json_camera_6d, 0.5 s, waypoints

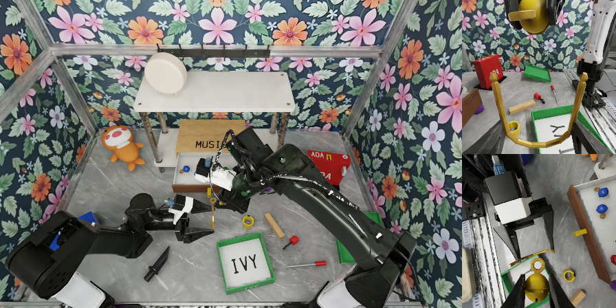R -27 120 682, -57 46 68, 27 -68 68, 25. L -61 187 756, 100 0 1, 1 77 -64, 68. Camera 883, 1 -64 -76
{"right": {"position": [-0.027, 0.120, 0.682], "rotation": [-0.776, -0.571, -0.269, 0.268, -0.683, 0.679], "gripper": 0.025}, "left": {"position": [-0.061, 0.187, 0.756], "rotation": [0.013, -0.640, -0.768, 0.006, 0.768, -0.640], "gripper": 0.068}}

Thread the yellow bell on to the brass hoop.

{"right": {"position": [-0.034, 0.158, 0.674], "rotation": [-0.735, -0.430, -0.524, -0.013, -0.763, 0.646], "gripper": 0.014}, "left": {"position": [-0.061, 0.187, 0.756], "rotation": [0.014, -0.637, -0.771, 0.007, 0.771, -0.637], "gripper": 0.057}}
